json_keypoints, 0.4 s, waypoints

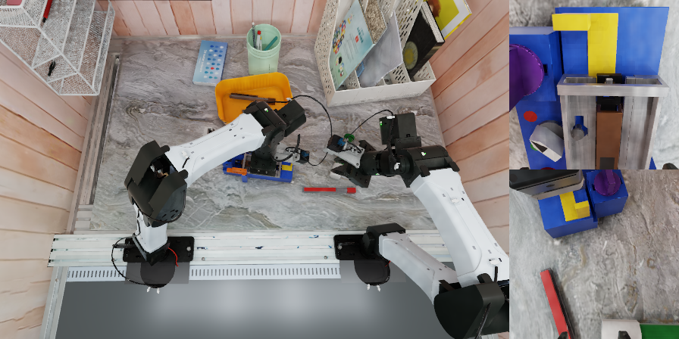R 206 -197 127, 23 52 -82, 92 -40 1, 29. L 241 -6 79, 3 -2 -100, -99 15 -3, 74. Camera -18 20 808, 30 1 -95, -1 -100 -1
{"right": {"points": [178.3, -259.5, 225.0, 183.7, -187.2, 126.3, 228.5, -206.6, 126.7]}, "left": {"points": [237.8, -3.2, 199.4, 194.4, 1.2, 78.1, 287.5, -13.1, 80.9]}}

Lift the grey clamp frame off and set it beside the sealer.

{"right": {"points": [178.2, -259.6, 225.0, 183.7, -187.2, 126.4, 228.5, -206.5, 126.8]}, "left": {"points": [234.7, -8.1, 180.9, 189.7, -0.1, 60.6, 281.2, -14.4, 61.1]}}
